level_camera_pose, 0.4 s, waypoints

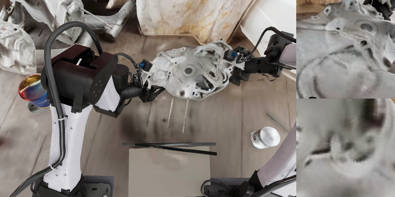R 312 645 399, -56 72 41, 28 -31 91, 92. L 39 653 325, 84 37 40, 51 -32 -79, 58. Camera 684, 0 93 37, 100 0 0
R578661350444572541528469591092 L510663331584537540551468421058

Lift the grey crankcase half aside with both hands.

R578660349444572541528469591092 L510663332583537543554468422057
